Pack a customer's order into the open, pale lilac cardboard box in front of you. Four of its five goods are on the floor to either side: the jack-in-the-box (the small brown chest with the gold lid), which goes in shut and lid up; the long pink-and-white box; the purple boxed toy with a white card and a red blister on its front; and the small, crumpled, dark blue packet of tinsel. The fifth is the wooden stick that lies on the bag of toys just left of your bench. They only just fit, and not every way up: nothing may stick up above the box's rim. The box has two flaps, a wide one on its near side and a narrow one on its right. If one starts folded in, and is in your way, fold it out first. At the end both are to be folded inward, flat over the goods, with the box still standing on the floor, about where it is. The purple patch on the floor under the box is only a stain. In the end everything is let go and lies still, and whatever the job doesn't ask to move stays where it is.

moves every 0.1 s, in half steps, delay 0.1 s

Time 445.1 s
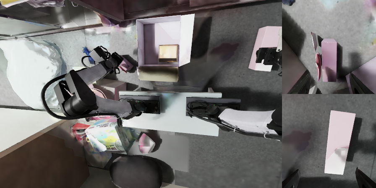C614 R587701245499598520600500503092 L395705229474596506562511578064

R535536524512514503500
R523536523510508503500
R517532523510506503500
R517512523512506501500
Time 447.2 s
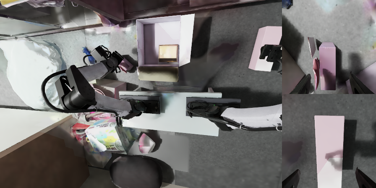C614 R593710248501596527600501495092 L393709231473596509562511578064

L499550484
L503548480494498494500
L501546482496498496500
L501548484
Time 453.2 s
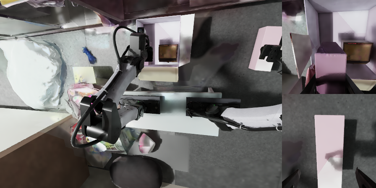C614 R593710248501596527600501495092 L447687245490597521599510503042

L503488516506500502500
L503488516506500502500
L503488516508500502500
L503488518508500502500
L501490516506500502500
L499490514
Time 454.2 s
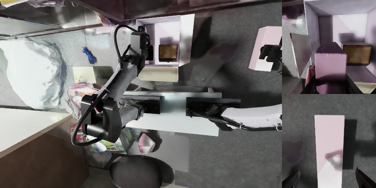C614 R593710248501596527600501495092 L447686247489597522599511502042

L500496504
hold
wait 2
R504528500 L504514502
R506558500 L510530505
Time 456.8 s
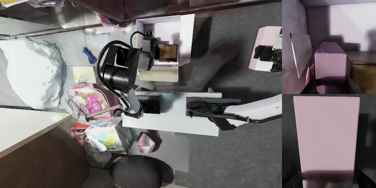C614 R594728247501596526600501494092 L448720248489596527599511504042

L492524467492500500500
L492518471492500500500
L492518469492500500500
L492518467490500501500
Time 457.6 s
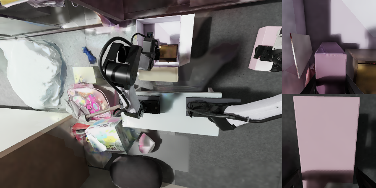C614 R594728248501596526600501494092 L447723245488596525599511504042

L501504486
L501502490
L500502494
L500500496
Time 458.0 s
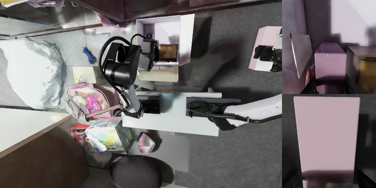C614 R594728248501596527600501494092 L447723244489596524599511503042

hold
hold
hold
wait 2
R498500498500500500494 L500500502502500500514
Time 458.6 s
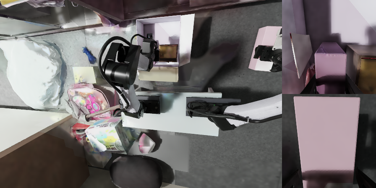C614 R594728248501596527600501494092 L447723243489597523599511503042

R498500500500500500494 L500500500502500500511
R498500500500500500488 L500500500502500500506
R500500498500500500488
R500500498500500500488
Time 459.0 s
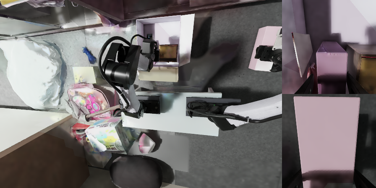C614 R594728248501596527600501494080 L447723243489597523599510503053

R500500500500500500488
R498500498500500500488
R498500500500500502488
R498500498500500502494
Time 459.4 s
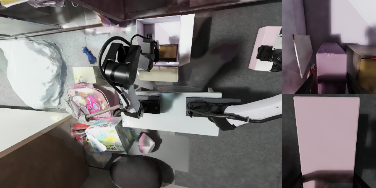C614 R594728248501596527600501494070 L447723243489596524599510503053

R498500500500500500494
R500482500500500500494 L500482504498500502505
R500464500500500500504 L500464508498500502505
R500434500 L501430514
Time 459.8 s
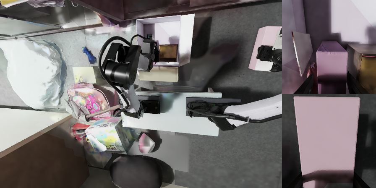C614 R594728247500596526600501495069 L447723242489597522599511503057

R504404502 L503402524508500500500
R517362515506500494500 L496390526510500499500
R525336523509500490500 L491388523510500499500
R523326521511500489500 L465410518508496498500
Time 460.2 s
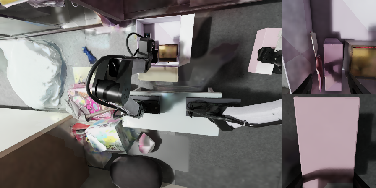C614 R591719245496597522600506494069 L447711242489597520599511503058

R519330517511500491500 L445432517508492498500
R501354512506500492500 L409466509506486498506
R495374516506500492500 L387484505506484496506
R479400525511488491500 L365496506506482496507
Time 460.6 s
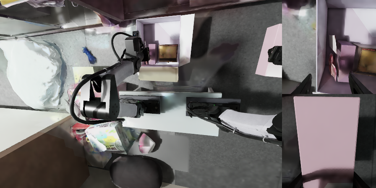C614 R591692245496597522600505495069 L434701243486597521598511513062

R458416534511476491500 L359500512506484496500
R416440539511462491500 L355504519506486496505
R380460533508454494500 L352504523508488496500
R352476527504446498500 L350506521508488496506
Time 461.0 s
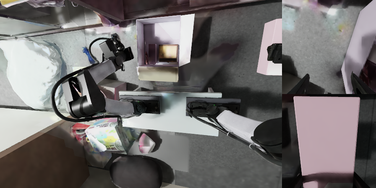C614 R582683249496597524600502507069 L408702242483596520595511530069

R348480527506444498500 L351508517506488496500
R348480529506444496500 L349508517506486496506
R348480529508446498500 L347506519508484496500
R350480531508446498500 L345504521510484497505
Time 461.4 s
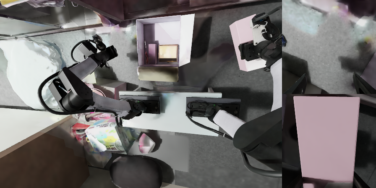C614 R556682253488597520592504539069 L382704242481596519590509543077

R352480529508448498500 L345504519510482497500
R350480529508450498500 L343504519510482499505
R350480531508452500500 L343506519510480499500
R352480537510454501500 L343506519508480498506
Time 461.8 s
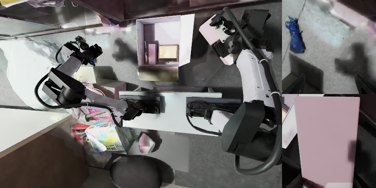C614 R530682256481597515574504567069 L355707242480596518583507555083

R351480543508454500500 L345506517508478498500
R349484541506452500500 L361506516510478501505
R349484539506452502500 L377508515510478501500
R347484539506452502500 L409522515510484499500
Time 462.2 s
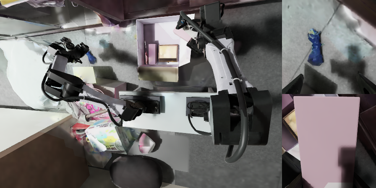C614 R507682260478597511554503584069 L332709243479596516577507563089

R346482537506450502500 L431534516510488499500
R344482537508448504500 L463554512508494496500
R344482537508446504500 L483568511506496496500
R358484532508448504500 L495562510506498496500
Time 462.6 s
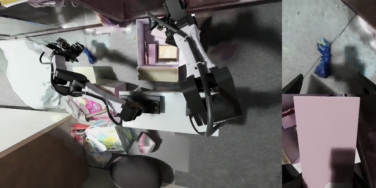C614 R480682265476597502525504597069 L319717243477596517573506568091

R372484529508450506500 L497548510506498498500
R403492522506462506500 L491518514506498500500
R423502519506474506500 L485496517508498502500
R453510513506484504500 L485486517508498502500
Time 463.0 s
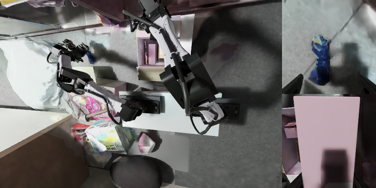C614 R462683269475597498504503600069 L321726242480597516573504568091

R472516506504492504500 L489488513506498502500
R482504503504494504500 L491490512506498500500
R482492507506496504500 L491490512506498500500
R482486505506496504500 L495494512506498500500
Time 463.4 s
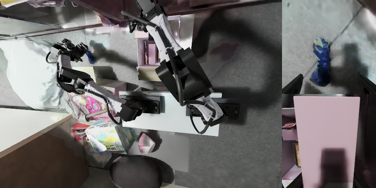C614 R459688269476597496499504600069 L319725244478596517573505569091

R484486505504496504500 L502500506
R484486505504496504500 L504504502
R484484505504496504500 L504504500
R484486505504496504500 L502504500
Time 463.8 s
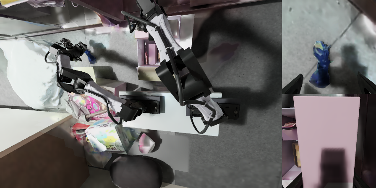C614 R459688270476597496499503600069 L318724245478596519572503569091

R486486505504498504500
R490488503
R496490504
R496492506
